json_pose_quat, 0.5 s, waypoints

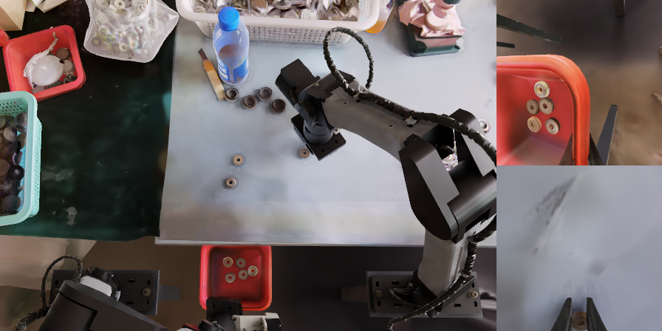R 305 -115 19, 4 -8 -100, -85 -53 1, 15. L -25 55 -63, 40 -24 -88, -91 0 -41, 9. Camera -1 8 864, 29 2 -96, 1 -100 -2
{"right": {"position": [0.305, -0.115, 0.019], "rotation": [0.024, 0.874, -0.483, 0.038], "gripper": 0.015}, "left": {"position": [-0.025, 0.055, -0.063], "rotation": [0.065, -0.667, 0.705, -0.233], "gripper": 0.009}}

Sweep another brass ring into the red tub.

{"right": {"position": [0.293, -0.102, 0.018], "rotation": [0.028, 0.887, -0.460, 0.043], "gripper": 0.014}, "left": {"gripper": 0.000}}
